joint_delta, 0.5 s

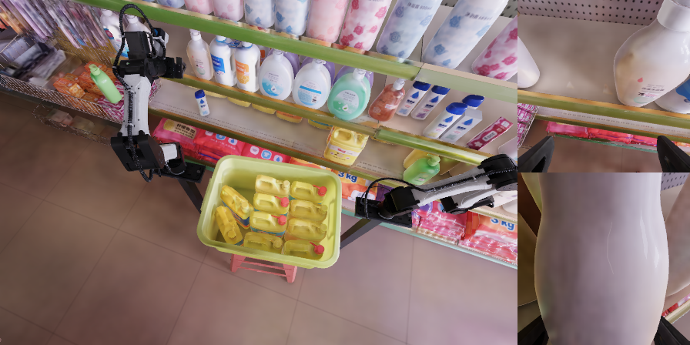R joints -72 140 43 66 -33 -15, 223 -802 80, 75 -50 -44, -58 -81 -5, 89. L joints 19 52 64 -48 16 9, 275 468 453, 82 0 -57, 2 -100 2, 94. Camera -407 -17 1077, 45 10 -89, 22 -98 0

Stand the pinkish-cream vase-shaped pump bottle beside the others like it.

R517512492618530542501
